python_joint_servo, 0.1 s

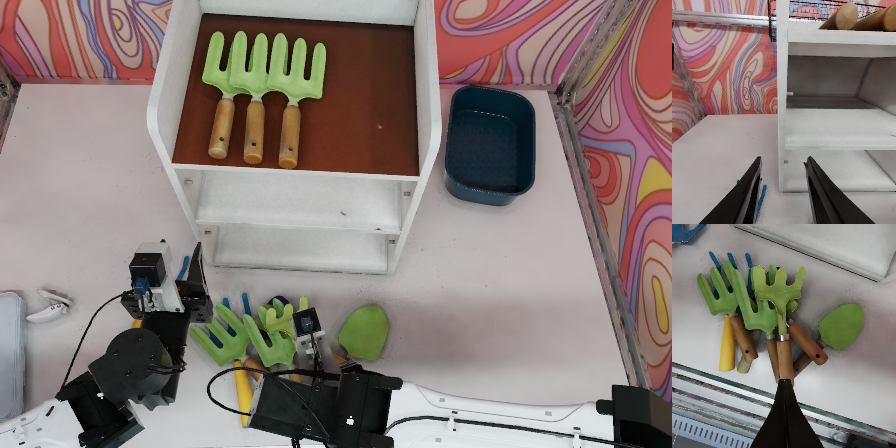R joints 77 82 56 -51 21 57, 125 -42 105, 40 13 -91, 29 -96 -1, 0. L joints -53 63 17 42 -49 -3, 280 142 208, 100 -6 -5, -7 -100 -1, 46. Camera -18 -29 867, 46 -5 -89, -2 -100 5
right.servo_j([1.351, 1.431, 0.974, -0.885, 0.373, 0.997])
right.gripper.move(0.000)
left.servo_j([-0.927, 1.098, 0.305, 0.735, -0.863, -0.045])
left.gripper.move(0.046)

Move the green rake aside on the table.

right.servo_j([1.341, 1.405, 0.939, -0.842, 0.363, 0.980])
right.gripper.move(0.037)
left.gripper.move(0.047)
